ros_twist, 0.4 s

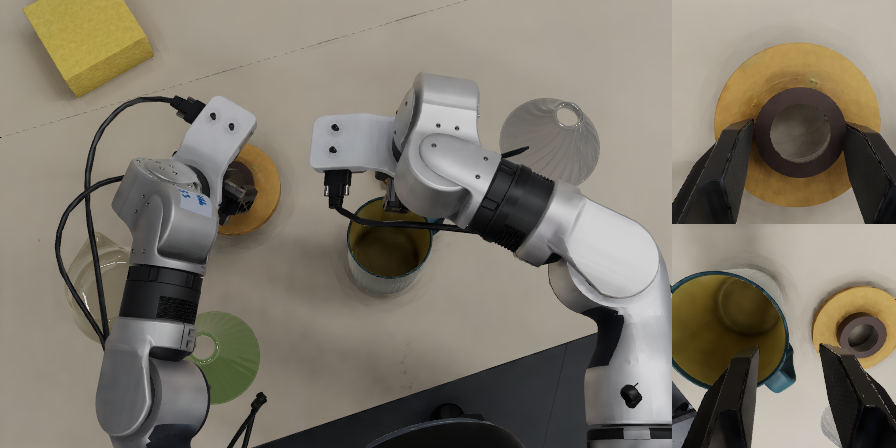R 337 -64 120, 1 13 -99, 94 -33 -4, 33. L 406 87 53, 29 -34 -89, -72 -70 3, 48. Camera 102 50 925, 26 -6 -96, -23 -97 0

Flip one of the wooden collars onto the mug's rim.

right_twist: {linear: {x: -0.023, y: 0.030, z: 0.074}, angular: {x: 0.67, y: 0.06, z: 0.05}}
right_gripper: {position: 0.034}
left_twist: {linear: {x: -0.032, y: -0.011, z: 0.061}, angular: {x: -0.68, y: -0.02, z: 0.08}}
left_gripper: {position: 0.004}
